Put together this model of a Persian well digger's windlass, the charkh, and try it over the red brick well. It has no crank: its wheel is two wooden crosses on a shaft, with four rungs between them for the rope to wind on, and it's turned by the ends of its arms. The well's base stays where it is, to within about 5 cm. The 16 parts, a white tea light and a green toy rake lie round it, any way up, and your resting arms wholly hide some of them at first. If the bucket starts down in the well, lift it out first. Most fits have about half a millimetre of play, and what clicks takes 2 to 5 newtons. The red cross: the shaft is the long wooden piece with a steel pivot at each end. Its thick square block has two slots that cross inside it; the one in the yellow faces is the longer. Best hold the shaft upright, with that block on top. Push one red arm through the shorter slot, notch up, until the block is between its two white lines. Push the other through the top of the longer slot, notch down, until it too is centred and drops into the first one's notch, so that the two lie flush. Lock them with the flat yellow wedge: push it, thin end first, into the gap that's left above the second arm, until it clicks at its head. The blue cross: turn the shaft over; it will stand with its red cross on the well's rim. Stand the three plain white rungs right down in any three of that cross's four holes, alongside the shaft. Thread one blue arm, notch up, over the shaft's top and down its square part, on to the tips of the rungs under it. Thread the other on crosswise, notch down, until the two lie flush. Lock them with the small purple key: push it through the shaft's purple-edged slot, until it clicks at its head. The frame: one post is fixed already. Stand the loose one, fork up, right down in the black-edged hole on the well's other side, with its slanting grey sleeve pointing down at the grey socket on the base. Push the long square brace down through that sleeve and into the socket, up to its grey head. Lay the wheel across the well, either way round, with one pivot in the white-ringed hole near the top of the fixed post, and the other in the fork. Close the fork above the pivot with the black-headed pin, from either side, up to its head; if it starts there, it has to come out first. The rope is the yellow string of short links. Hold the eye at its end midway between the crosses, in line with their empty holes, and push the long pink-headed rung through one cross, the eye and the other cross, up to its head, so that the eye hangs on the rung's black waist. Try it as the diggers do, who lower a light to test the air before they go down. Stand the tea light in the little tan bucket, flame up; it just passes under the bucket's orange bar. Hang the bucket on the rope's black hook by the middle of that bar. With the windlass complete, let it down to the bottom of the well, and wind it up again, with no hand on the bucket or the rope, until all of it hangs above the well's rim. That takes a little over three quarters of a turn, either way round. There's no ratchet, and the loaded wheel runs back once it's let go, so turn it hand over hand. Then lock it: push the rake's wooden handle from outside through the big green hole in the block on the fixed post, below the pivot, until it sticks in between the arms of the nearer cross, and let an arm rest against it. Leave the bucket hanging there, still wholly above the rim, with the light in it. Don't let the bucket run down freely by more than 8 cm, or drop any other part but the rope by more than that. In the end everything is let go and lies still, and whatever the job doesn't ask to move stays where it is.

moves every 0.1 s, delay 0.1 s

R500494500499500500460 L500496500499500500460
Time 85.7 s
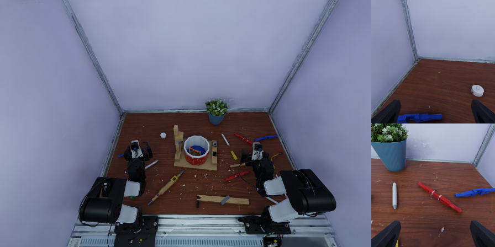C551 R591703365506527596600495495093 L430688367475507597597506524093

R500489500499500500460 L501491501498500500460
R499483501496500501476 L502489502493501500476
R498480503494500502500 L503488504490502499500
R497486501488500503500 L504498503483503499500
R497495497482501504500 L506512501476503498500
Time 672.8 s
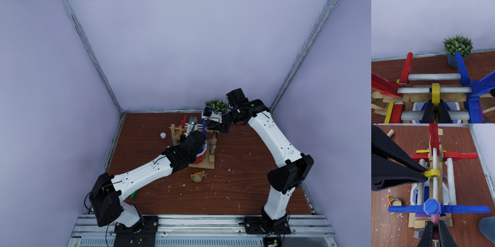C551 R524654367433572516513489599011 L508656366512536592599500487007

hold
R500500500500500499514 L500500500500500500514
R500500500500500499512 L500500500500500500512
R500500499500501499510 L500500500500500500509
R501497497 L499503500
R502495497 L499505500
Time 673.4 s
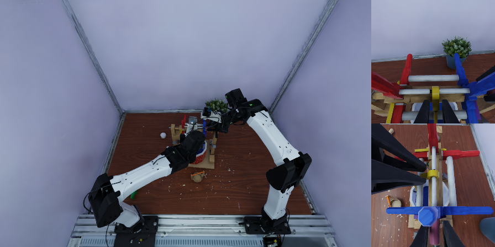C551 R524655368433573515512491599022 L508655366514535593599498486019

R503495497 L499506500
R503495497 L499505500
R503495497 L499505500
R502495497 L499505500
R502497497 L499505500
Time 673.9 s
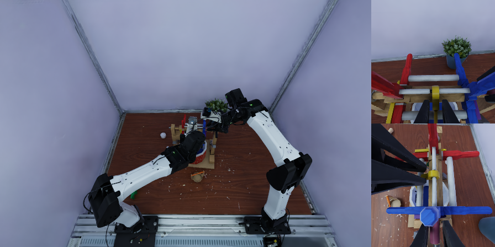C551 R524655368434573516513489599022 L508655366514535593599498486019

R501499498 L499505500
R500502499 L500503500
R500503500 L500503500
R500503500 L500502500
R500503500
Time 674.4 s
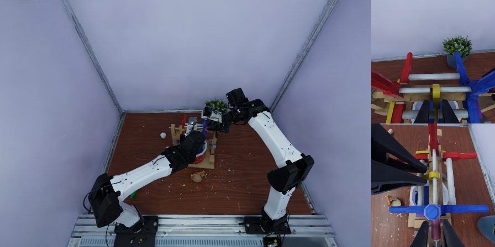C551 R524653367433573517513489598022 L507656366513536593599499486019

R500503500
R500502500
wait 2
R506494498 L499498492
R511488495 L498495482
R517480495 L495491475
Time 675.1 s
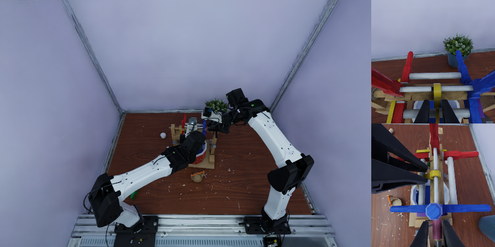C551 R524654367434573516513490599022 L507657365512536592599501487019

R520475495 L492486469500500499500
R524479495499504499528 L475481477499499495538
R524489493495508498528 L461481486497498492538
R520496493494508497514 L461486493496498492520
R520496493495511497500 L460492498495499492500
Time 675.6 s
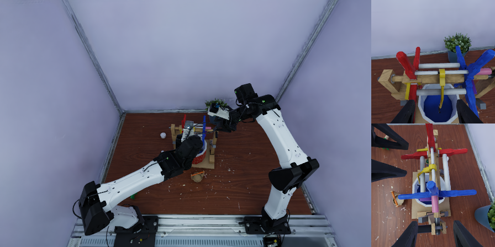C551 R532647365436574519518491598049 L501652357513537592599499487056

R520494493496512497500 L463499500494501492500
R520493493496514498500 L459504501493502492500
R516496495497511498500 L471501499495503493500
R516500496496512498500 L474502498496504493500
R517503497496514497500 L473505498496504493500
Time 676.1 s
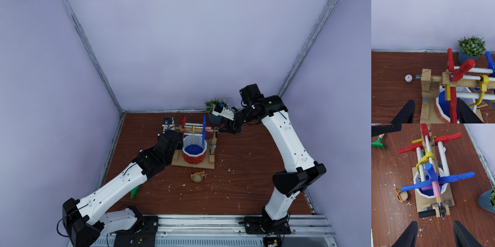C551 R537646363441577522530496595049 L484651359511541590599490492056

R520503497495516497500 L465508500495504493500
R517499499498513498500 L473503499497504494500
R517498500499514499500 L478505500497505495500
R518501500498515498500 L478510501497505495500
R519502500498517498500 L470515504497504496500
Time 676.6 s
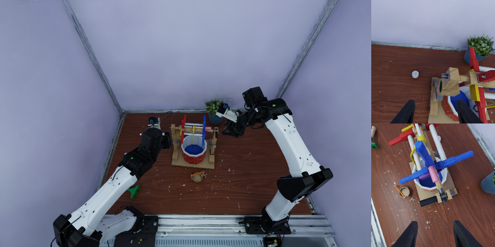C551 R542648360447581525544501590049 L470654361512546588599484495056

R516499503500513499500 L479509502498504496500
R517500502501514499500 L485507505500506497500
R518500502501515499500 L486509510501506497500
R521501501500517499500 L479516515500504498500
R517498504501514499500 L486510513501504498500
